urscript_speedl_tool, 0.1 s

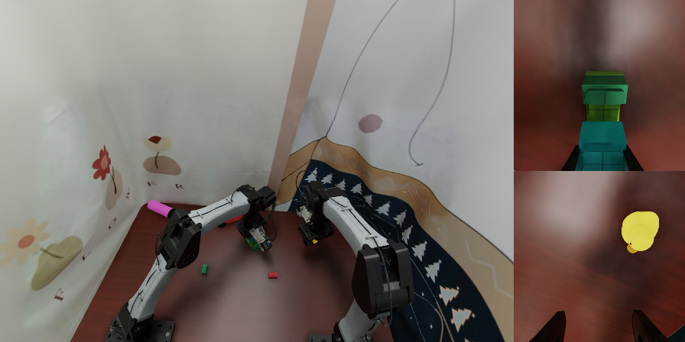R 207 748 380, 1 100 -1, 92 0 40, 55. L -18 814 435, -1 100 0, -81 -1 -58, 30. Camera 865, 0 72 70, 100 -1 0

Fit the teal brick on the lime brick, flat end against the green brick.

speedl(in_tool([0.000, 0.000, 0.000, 0.00, 0.00, 0.00]), a=5) # right
rq_move(101) # right
speedl(in_tool([0.022, 0.000, 0.014, 0.00, 0.00, 0.00]), a=5) # left
rq_move(206) # left
